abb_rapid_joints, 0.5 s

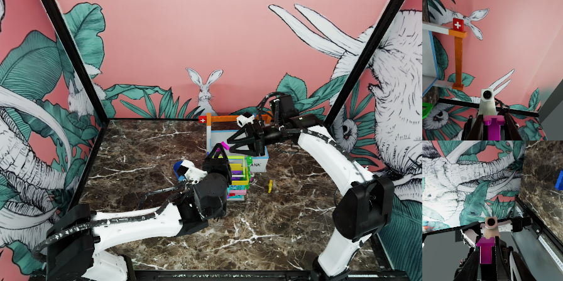R joints 19 101 96 -50 -76 41, 312 -24 336, -19 96 -19, -7 -20 -98, 35. L joints -65 82 54 32 -61 -100, 291 15 337, 100 -9 1, 1 22 98, 21. Camera -136 48 887, 64 -1 -76, 0 -100 1
T_ROB_R: MoveAbsJ [18.9,101.4,96.1,-49.8,-76.3,40.7], vmax, fine, tool0;
T_ROB_R: g_MoveTo 34.8;
T_ROB_L: MoveAbsJ [-65.5,82.0,53.9,31.7,-61.3,-99.6], vmax, fine, tool0;
T_ROB_L: g_MoveTo 21.3;

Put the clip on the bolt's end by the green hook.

T_ROB_R: MoveAbsJ [20.4,98.3,92.5,-42.2,-74.5,46.4], vmax, fine, tool0;
T_ROB_R: g_MoveTo 35.3;
T_ROB_L: MoveAbsJ [-65.5,82.1,53.9,31.7,-61.3,-99.6], vmax, fine, tool0;
T_ROB_L: g_MoveTo 7.1;
